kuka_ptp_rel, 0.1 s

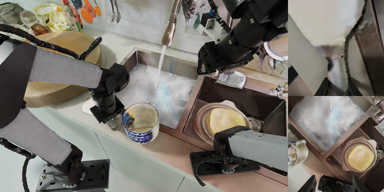R joints 14 54 71 -83 -2 1, 171 -182 412, 39 14 -91, 25 -97 -4, 56. L joints -33 85 38 -40 -9 -68, 196 134 171, 11 11 -99, 58 -81 -2, 30. Camera -165 11 722, 64 -2 -77, -8 -100 -3

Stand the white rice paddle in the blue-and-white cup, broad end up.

R: PTP_REL {A1 0.00, A2 0.04, A3 0.11, A4 -0.07, A5 0.00, A6 0.00}
R: GRIP(56.5)
L: PTP_REL {A1 0.02, A2 -1.11, A3 1.12, A4 -2.37, A5 0.01, A6 0.02}
L: GRIP(0.0)
